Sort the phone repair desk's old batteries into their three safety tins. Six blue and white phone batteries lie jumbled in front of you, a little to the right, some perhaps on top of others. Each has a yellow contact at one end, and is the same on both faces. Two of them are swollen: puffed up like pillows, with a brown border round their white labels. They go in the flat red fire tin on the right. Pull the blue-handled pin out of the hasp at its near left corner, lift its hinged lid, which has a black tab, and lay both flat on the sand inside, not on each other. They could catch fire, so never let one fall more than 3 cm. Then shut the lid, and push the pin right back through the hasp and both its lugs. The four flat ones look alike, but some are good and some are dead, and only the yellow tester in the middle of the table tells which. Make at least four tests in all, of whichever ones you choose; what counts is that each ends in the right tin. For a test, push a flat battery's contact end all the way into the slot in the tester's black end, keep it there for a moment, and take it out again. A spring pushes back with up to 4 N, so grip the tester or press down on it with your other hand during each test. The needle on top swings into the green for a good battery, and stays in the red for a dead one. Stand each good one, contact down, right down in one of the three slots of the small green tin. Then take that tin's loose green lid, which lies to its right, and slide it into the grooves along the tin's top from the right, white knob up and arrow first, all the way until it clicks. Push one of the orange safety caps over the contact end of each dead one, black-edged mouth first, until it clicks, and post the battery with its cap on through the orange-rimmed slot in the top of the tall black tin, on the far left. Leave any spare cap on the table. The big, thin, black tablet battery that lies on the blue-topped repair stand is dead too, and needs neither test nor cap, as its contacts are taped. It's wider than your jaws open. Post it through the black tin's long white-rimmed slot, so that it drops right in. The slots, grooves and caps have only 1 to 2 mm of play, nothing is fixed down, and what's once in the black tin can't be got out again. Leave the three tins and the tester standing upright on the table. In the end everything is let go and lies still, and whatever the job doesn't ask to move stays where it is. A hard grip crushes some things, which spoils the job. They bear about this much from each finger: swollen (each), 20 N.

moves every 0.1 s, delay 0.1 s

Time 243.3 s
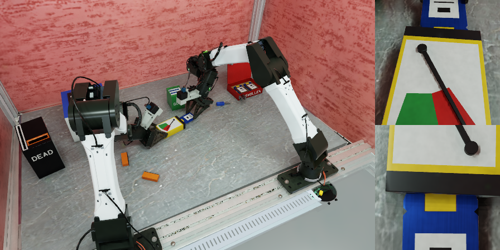C542 R499669447462585464434503575041 L472670426568550553562499421060

R496500498 L500502498
R496500499 L500502499
R497500499 L500502499
R497500499 L500502499
R497500500 L500502498
L500502498
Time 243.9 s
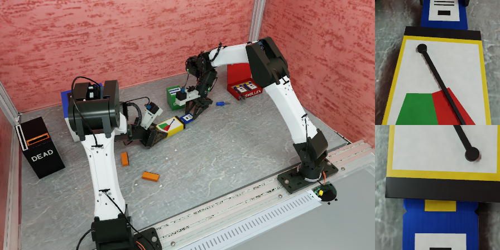C542 R498669447463586464434503575041 L472670426568550553562499421060

L500502499
L500502498
L500502498
L500502498
R499499498 L500502498
R497499497 L500502498
R493498494499500501500 L500502498
R490498492498500502500 L500502499
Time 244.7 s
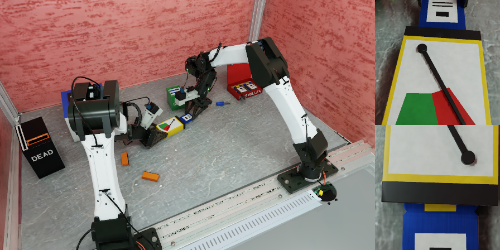C542 R498669447462586464435503576041 L472670426568550553562499421060

R487497489498499503500 L500502499
R486496487497499504500 L500502498
R485495486497499504500 L500502498
R484494484496498505500 L500502499
R483494483496497505500 L500502498
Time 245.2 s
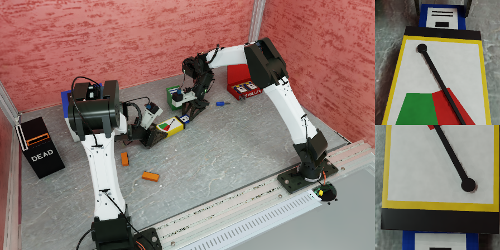C542 R495669444462585464435503576041 L472670426568550553562499421060

R481493481496497506500 L500502498
R481493481496496506500 L500502498
R483493482496496506500 L500502498
R483493482496496506500 L500502498
R483493482496496506500 L500502498
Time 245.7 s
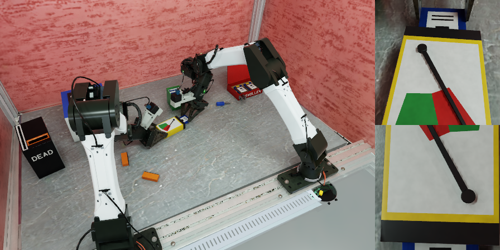C542 R494669444462585464436504576041 L472670426568550553562499421060

R483493482496496506500 L500502498
R483493482496496506500 L500502498
R483493482496495506500 L500502498
R483493482496495506500 L500502498
R483493482496495506500 L500502498
R483493482496495506500 L500502498
R489495487498496504500 L500502499
R494497491499496503500 L500502499
R500498496500497502500 L500502499
R505499501500497500500 L500502499
R510500505 L500502499
R514500508501498500500 L500502499
R517499512 L500502499
R519499513 L501502499
R520498515500500500500 L500502499
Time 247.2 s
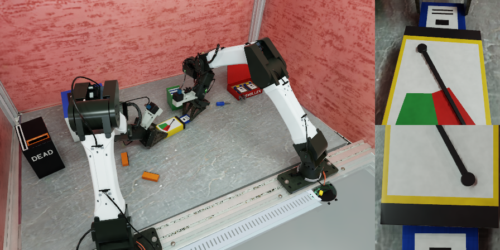C542 R496669445462585464434502575041 L472670426568550553562499421060

R523498517500501500500 L500502499
R526497518500503500500 L500502499
R526496518500504499500 L500502499
R520495513501503499500 L500502499
R513493508 L500502499
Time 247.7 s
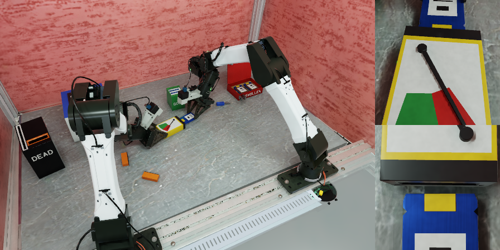C542 R501670449461585464437503577042 L472670426568550553562499421060

R510493505 L500502499
R510493506 L500502499
R510492506 L500502498
R509492506 L500502499
R508492505 L500502499
R507492505 L500502499
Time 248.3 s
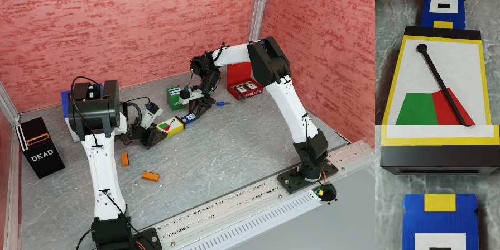C542 R503670450461585464437504577042 L472670426568550553562499421060

R505492504 L500502499
R503495502 L500502499
L500502499
R501502500 L500502499
R501503500 L500502499
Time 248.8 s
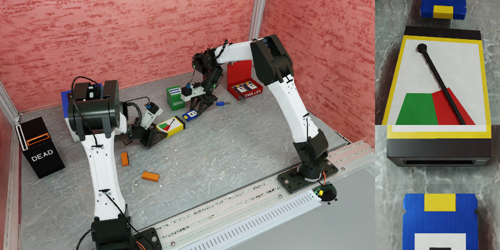C542 R503667451460585466437502577042 L472670426568550553562499421060

R500503500 L500502499
R500502500 L500502499
L500502499
L500502498
L500502499
L500502499
L500502499
L500502499
L500502499
L500502499
L500502499
L500502499
R510490496496499498500 L500502499500500500522
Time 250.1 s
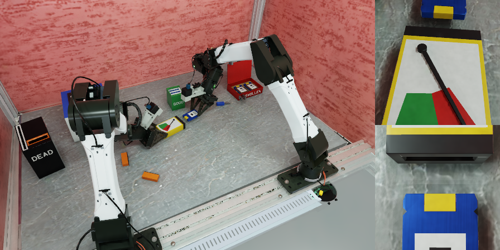C542 R504668451461586466437502577042 L472670426568550553562499421060

R521478493493497495500 L500502499500500500522
R523462504496498497500 L501500499500501499515
R522450517500500501500 L501494502503501497500
R517457519502501502500 L501494502503501497500
R513466515502501502500 L501494502503501497500
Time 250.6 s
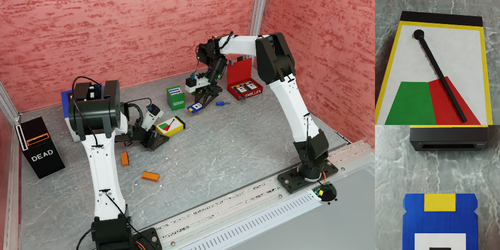C542 R510655455462585465437504578042 L472672425566554552563499422081

R507480506 L499485504504501497500
R504490500 L498475505506501498500
R502496498 L497460506507501499500
R501498499 L494443507509500499500
R500498499 L491431506508499499500
